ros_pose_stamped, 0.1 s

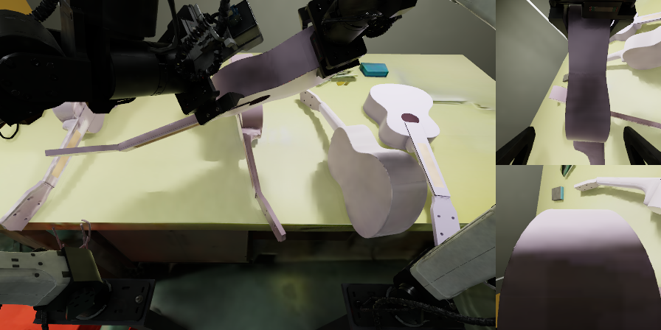R 359 -121 345, 66 12 -74, -66 -38 -65, 70. L 264 42 362, 75 -54 -39, -64 -42 -65, 93. Camera -90 -1 549, 64 1 -77, 2 -100 0
right_pose: {position: {x: 0.3592, y: -0.1209, z: 0.3454}, orientation: {x: -0.788, y: 0.500, z: -0.265, w: 0.243}}
right_gripper: {position: 0.0705}
left_pose: {position: {x: 0.2641, y: 0.0417, z: 0.3617}, orientation: {x: -0.637, y: 0.539, z: -0.549, w: 0.042}}
left_gripper: {position: 0.0933}

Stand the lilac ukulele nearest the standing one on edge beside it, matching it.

right_pose: {position: {x: 0.3540, y: -0.1250, z: 0.3397}, orientation: {x: -0.791, y: 0.506, z: -0.258, w: 0.227}}
right_gripper: {position: 0.0296}
left_pose: {position: {x: 0.2636, y: 0.0455, z: 0.3438}, orientation: {x: -0.649, y: 0.562, z: -0.511, w: 0.054}}
left_gripper: {position: 0.0937}
